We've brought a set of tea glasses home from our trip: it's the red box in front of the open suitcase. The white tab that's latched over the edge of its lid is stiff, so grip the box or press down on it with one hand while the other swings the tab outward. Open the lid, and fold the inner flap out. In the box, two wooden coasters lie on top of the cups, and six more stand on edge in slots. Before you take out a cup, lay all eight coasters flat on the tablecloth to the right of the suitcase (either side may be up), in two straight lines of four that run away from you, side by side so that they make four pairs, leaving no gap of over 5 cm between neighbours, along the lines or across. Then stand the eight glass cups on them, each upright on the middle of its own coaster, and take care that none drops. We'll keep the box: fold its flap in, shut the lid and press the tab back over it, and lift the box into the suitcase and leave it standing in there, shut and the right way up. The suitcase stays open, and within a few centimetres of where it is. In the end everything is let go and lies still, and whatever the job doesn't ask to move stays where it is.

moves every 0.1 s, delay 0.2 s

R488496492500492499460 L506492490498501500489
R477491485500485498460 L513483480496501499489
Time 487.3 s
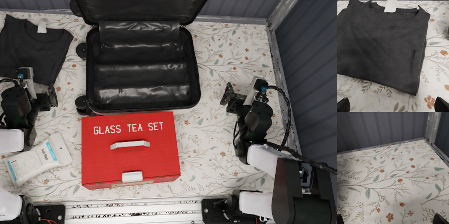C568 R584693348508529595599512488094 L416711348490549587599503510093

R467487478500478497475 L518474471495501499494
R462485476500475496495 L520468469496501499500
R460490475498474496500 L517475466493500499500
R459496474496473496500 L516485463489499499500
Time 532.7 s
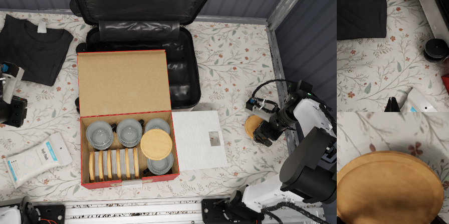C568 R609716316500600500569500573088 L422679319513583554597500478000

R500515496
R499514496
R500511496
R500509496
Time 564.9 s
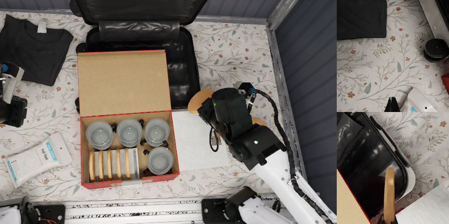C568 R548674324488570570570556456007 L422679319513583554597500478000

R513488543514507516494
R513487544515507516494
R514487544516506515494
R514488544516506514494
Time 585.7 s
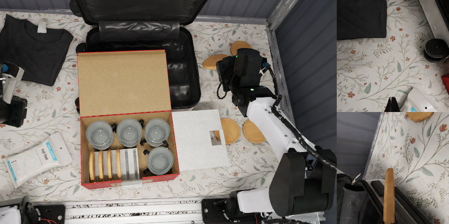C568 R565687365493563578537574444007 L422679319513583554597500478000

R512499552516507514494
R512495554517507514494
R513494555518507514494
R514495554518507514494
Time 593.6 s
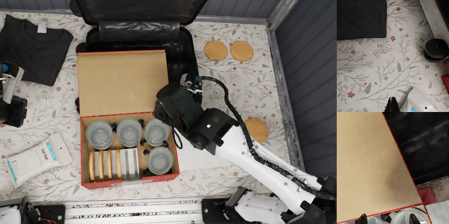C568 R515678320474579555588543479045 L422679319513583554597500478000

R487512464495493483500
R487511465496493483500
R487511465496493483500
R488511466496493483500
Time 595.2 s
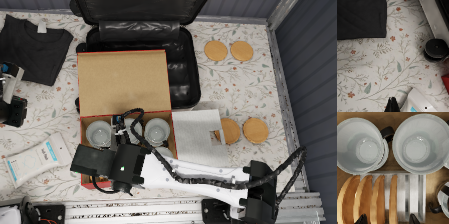C568 R485686285487593536599509511045 L422679319513583554597500478000

R509504491500499490500
R509505490500498490500
R512505492500499490500
R514504494500500491500
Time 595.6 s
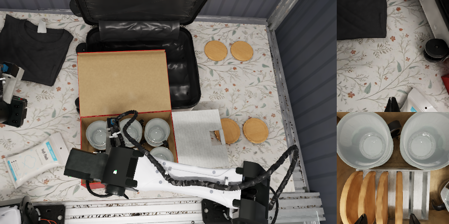C568 R483687283489593535599507513045 L422679319513583554597500478000

R515503496500500492500
R515503497500501492500
R514503497500501492500
R514503497500501493500
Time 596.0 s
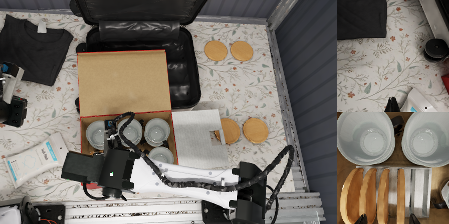C568 R483687282490593535599505514045 L422679319513583554597500478000

R513503497501500493500
R510502498501500495500
R508502500501500496500
R505501502
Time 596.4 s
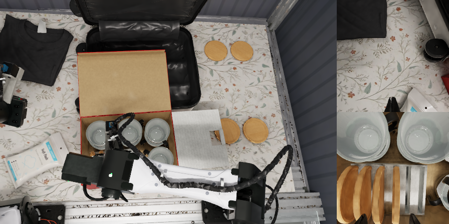C568 R485688281494594534599502514045 L422679319513583554597500478000

R503501502
R501501502
hold
hold
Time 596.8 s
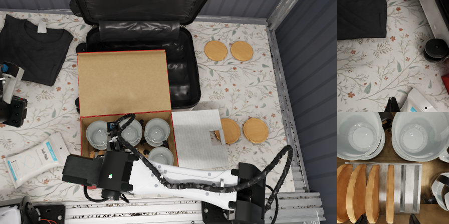C568 R486688281496594535599499514045 L422679319513583554597500478000

hold
R499503500500501500479
R498505500500501500479
R498509500500501500488
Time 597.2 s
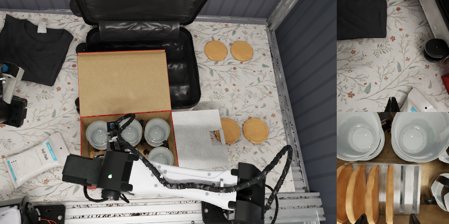C568 R486688281496594535599499514040 L422679319513583554597500478000

R498511500
R498513500
R497513500
R496509500
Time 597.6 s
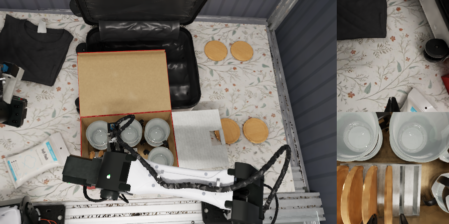C568 R487690282498594535599497513024 L422679319513583554597500478000

R496508500
R496507500
R498509500
R498509500
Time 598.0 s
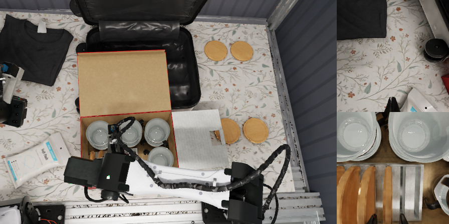C568 R487693282498594535599497513024 L422679319513583554597500478000

R498509500
R497505501
R497502501
R497500501
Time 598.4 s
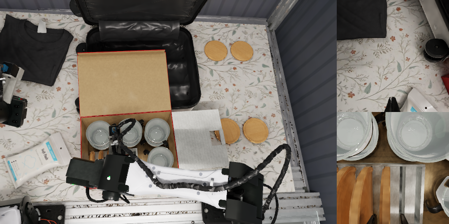C568 R487696281498594535599497513024 L422679319513583554597500478000

R497500501
R498500500
hold
hold
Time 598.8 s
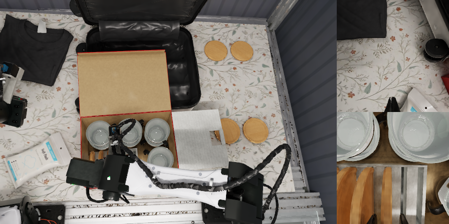C568 R487696282498594535599498513024 L422679319513583554597500478000

hold
hold
hold
hold
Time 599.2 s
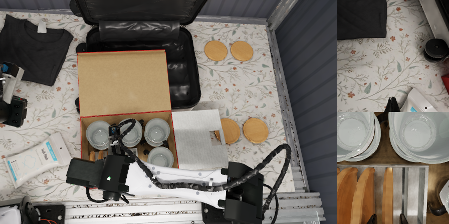C568 R486697282497594535599498513024 L422679319513583554597500478000

hold
R500498500500500501476
R500498500500500501476
R500498500500500501491
R501498500500500500494
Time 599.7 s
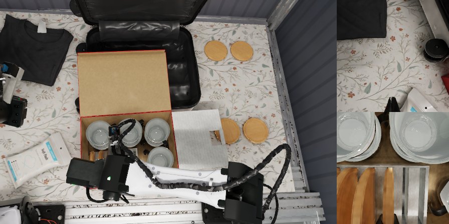C568 R486697282497594535599499513008 L422679319513583554597500478000

R501498500500500500494
R501498500500500500494
R501498500
R501498500
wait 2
R501484500
R501469500
R505457502502500500494
R509452504504500500494
R516453507507500501494
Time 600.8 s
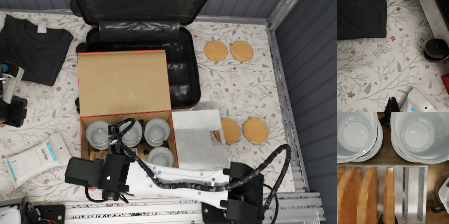C568 R486693282497594535599499513007 L422679319513583554597500478000

R521456510509500500494
R524458513510500500494
R523458515511500500494
R524463518512501502494
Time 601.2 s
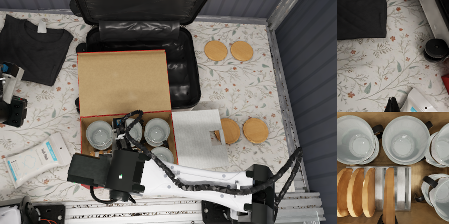C568 R491679283495591540599500512007 L422679319513583554597500478000

R526468521512504504494
R530478525511509507494
R533488527510514510494
R531494529510517513494
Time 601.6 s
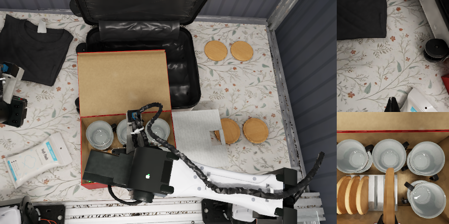C568 R499668287492587549599503511007 L422679319513583554597500478000

R528495530510518516494
R525493532510518518494
R524492532510518519494
R523492533511518519494
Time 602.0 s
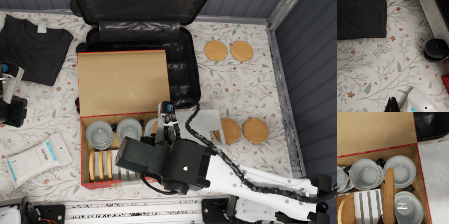C568 R513666294493583556599511495007 L422679319513583554597500478000

R523492532511518519494
R523493533511517518494
R523494533511517518494
R522495534511516518494
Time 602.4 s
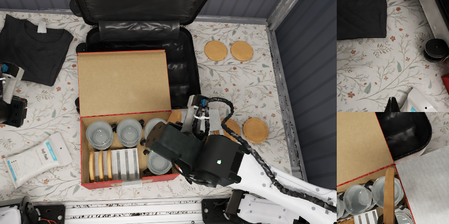C568 R525666302492577563594527478007 L422679319513583554597500478000

R522496534511516518494
R521497535510515518494
R519498535510513518494
R517499535510511518494
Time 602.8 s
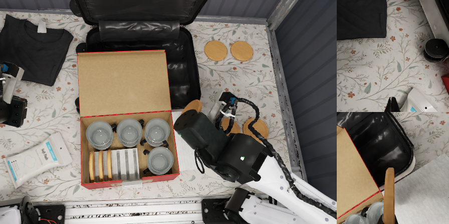C568 R538667311496571570583542463007 L422679319513583554597500478000

R516500534510509518494
R514500535510508517494
R514500536511507517494
R513502537511506516494
